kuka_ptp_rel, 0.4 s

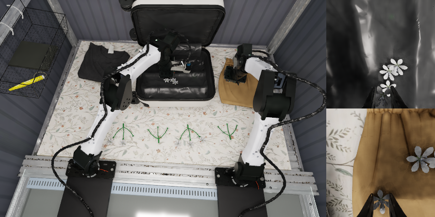R joints -1 124 89 -35 -3 8, 487 -308 34, 35 4 -93, -13 -99 -10, 22. L joints -32 146 136 -64 6 60, 467 -4 73, 19 -25 -95, -98 1 -20, 22. Camera -144 1 862, 47 2 -88, 6 -100 0

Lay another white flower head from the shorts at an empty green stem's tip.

R: PTP_REL {A1 0.00, A2 0.12, A3 0.02, A4 0.05, A5 0.00, A6 0.00}
R: GRIP(18.9)
L: PTP_REL {A1 -0.02, A2 0.09, A3 0.08, A4 0.02, A5 0.01, A6 0.02}
L: GRIP(18.2)
